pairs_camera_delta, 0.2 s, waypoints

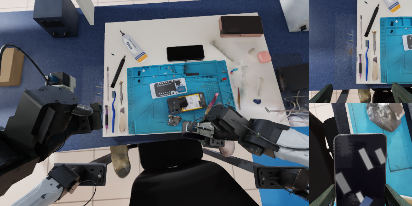R 194 117 580, -34 18 92, 13 -96 24, 71. L -206 21 413, -2 -28 96, 100 -8 0, 91. Camera 608, -1 -22 -98

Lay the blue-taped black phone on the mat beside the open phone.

R: position x=+0 y=-7 z=+2 rotation rx=-0.1 ry=-0.1 rz=-0.1 grip=-41 | L: position x=+0 y=+0 z=+0 rotation rx=-0.2 ry=+0.4 rz=-0.1 grip=+1
